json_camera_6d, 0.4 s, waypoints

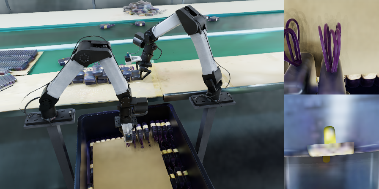R -12 -119 1301, -31 81 49, -21 -56 80, 94. L -80 192 1135, -3 77 63, -99 8 -15, 25. Camera 697, 0 -80 -60
{"right": {"position": [-0.012, -0.119, 1.301], "rotation": [-0.927, -0.148, -0.345, -0.208, -0.562, 0.801], "gripper": 0.094}, "left": {"position": [-0.080, 0.192, 1.135], "rotation": [0.169, 0.629, -0.759, -0.985, 0.085, -0.149], "gripper": 0.025}}

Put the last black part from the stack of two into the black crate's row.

{"right": {"position": [-0.018, -0.118, 1.303], "rotation": [-0.924, -0.154, -0.351, -0.206, -0.574, 0.793], "gripper": 0.095}, "left": {"position": [-0.080, 0.193, 1.134], "rotation": [0.169, 0.629, -0.759, -0.985, 0.084, -0.149], "gripper": 0.014}}
